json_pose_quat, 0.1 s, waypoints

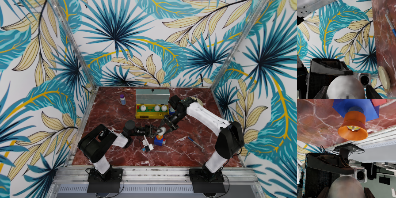R 208 -34 186, -38 65 -66, -78 -61 -15, 44. L 203 -23 180, -3 -100 4, 22 -4 -97, 48. Camera -106 55 889, 62 -1 -78, 0 -100 1
{"right": {"position": [0.208, -0.034, 0.186], "rotation": [0.240, -0.830, 0.373, 0.338], "gripper": 0.044}, "left": {"position": [0.203, -0.023, 0.180], "rotation": [0.072, 0.088, 0.689, -0.716], "gripper": 0.048}}

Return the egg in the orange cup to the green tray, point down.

{"right": {"position": [0.208, -0.035, 0.186], "rotation": [0.242, -0.829, 0.374, 0.337], "gripper": 0.040}, "left": {"rotation": [0.071, 0.088, 0.687, -0.717], "gripper": 0.040}}
